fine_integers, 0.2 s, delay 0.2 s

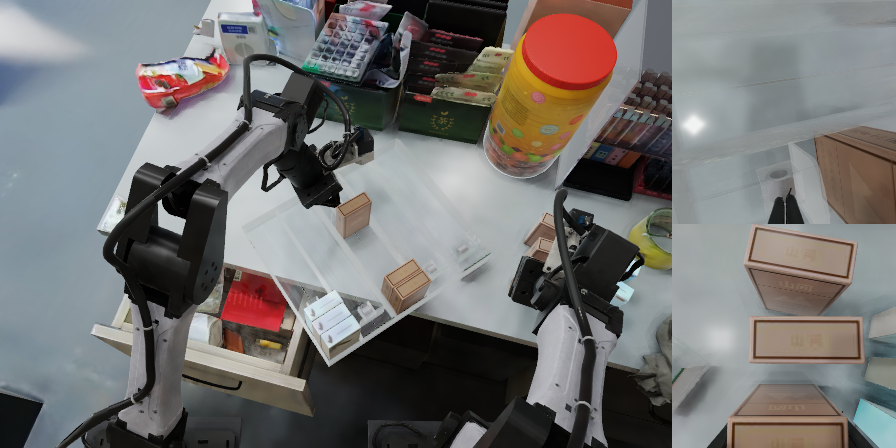R 255 -349 79, 49 -16 -85, -32 -95 0, 55. L 402 -29 44, -8 -45 -89, -87 -40 28, 0. Camera -21 -42 860, 42 1 -91, 2 -100 0
25462,-34898,7854,29061,-4812,8145,5458,40231,-2914,4448,23015,-13860,2340,0

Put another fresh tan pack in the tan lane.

25811,-35520,12021,28597,-4835,8735,4160,39872,-1400,1902,23566,-14040,1485,0
